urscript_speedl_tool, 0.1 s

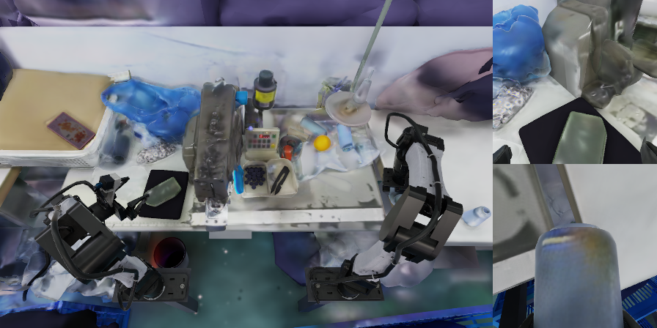R 465 799 383, 27 96 -9, 93 -28 -23, 54. L -349 784 395, 63 24 74, 77 -1 -64, 91. Camera 930, -1 85 52, 100 1 0

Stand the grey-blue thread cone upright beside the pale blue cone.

speedl(in_tool([-0.020, 0.136, 0.016, -0.05, -0.43, -0.52]), a=5) # right
rq_move(136) # right
speedl(in_tool([0.000, 0.000, 0.000, 0.00, 0.00, 0.00]), a=5) # left
rq_move(0) # left
